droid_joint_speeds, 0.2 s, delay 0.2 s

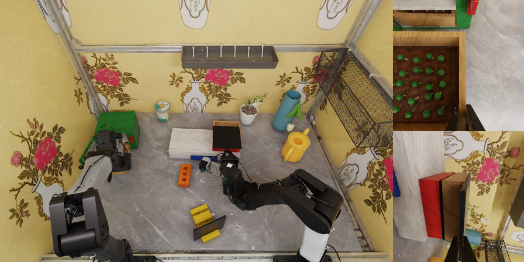R joints 47 107 44 47 48 -79, 393 -65 139, 98 -3 -18, 18 1 98, 4. L joints 11 86 58 -34 3 6, 357 365 112, 47 3 -88, 8 -100 0, 7. Camera -130 61 894, 65 0 -76, 0 -100 0

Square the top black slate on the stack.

[0.00, -0.01, 0.02, -0.01, -0.01, 0.03, 0.97, 0.00, 0.12, 0.08, 0.03, 0.00, 0.00, 1.00]
